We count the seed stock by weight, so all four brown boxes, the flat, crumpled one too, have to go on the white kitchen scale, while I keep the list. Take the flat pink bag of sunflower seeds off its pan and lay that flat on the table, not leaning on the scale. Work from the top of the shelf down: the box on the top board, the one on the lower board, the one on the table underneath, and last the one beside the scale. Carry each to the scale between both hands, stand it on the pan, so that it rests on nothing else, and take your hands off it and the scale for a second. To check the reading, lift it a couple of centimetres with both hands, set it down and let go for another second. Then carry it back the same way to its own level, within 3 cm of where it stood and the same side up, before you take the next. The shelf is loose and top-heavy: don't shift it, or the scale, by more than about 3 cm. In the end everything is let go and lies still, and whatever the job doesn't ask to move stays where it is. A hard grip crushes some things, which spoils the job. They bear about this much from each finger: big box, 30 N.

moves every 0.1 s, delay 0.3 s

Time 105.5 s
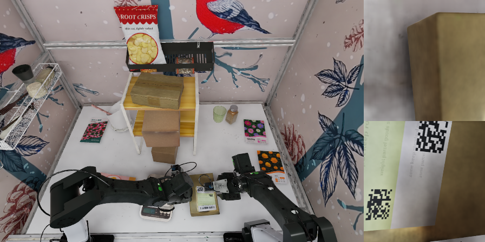C550 R534707332457587523495472596046 L503713328543583534588453503000

R423462526508510514500 L457460508504510490500
R415469525508508515500 L452469507505510491500
R412473523509507515500 L451476507506509491500
R423479519510504514500 L462483507506507491500
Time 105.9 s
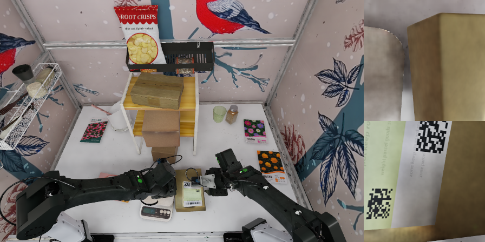C550 R519700333453585523499473596046 L487704329543585532589454501000

R432481517510502513500 L471488508506505491500
R442482520512501514500 L486495508507505491500
R444483524514500515500 L492502509508504491500
R456486523514499513500 L498506506506503492500
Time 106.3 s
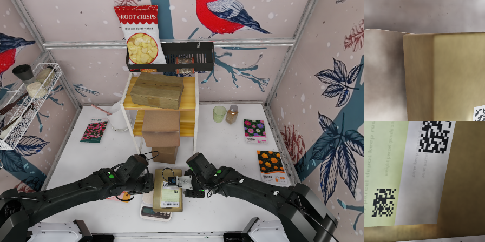C550 R499702331452585521502477597046 L467701332543585532589455500000

R465490520512498511500 L502508503505502493500
R482493517510499506500 L493513496500501499500
R496499513508500501500 L482518491497499504500
R503494512508499502500 L477514488495501503500
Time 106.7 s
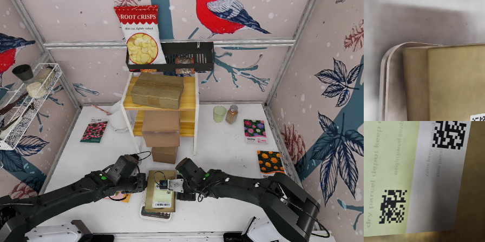C550 R492708331453586522503477597046 L461704334543583536589454499000

R510491511508498503500 L472511486495503502500
R514488514508499503500 L469507490496500502500
R516484518509502503500 L469505492497498502500
R511486519509503502500 L476509489496498503500
